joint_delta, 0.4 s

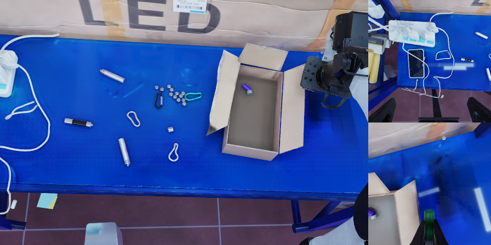R joints -7 98 76 -45 4 9, 398 -371 115, 37 -12 -92, -29 -96 0, 12. L joints 12 77 97 -84 5 11, 274 353 296, 44 0 -90, 0 -100 0, 95. Camera 0 -1 853, 37 -9 -92, -3 -100 8

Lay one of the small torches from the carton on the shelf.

R421482469518459400488
